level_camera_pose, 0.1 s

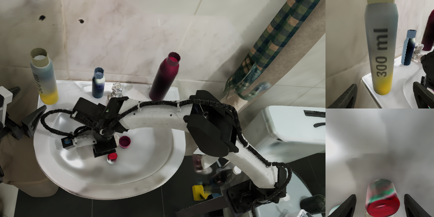R -10 807 290, -16 99 2, -37 -8 92, 70. L -190 624 324, 53 2 85, 85 0 -53, 82. Camera 701, 23 85 47, 97 -26 0
R498702323484599502463492592070 L453656331553502585585500447082

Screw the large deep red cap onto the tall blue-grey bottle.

R498702323484599502463492592028
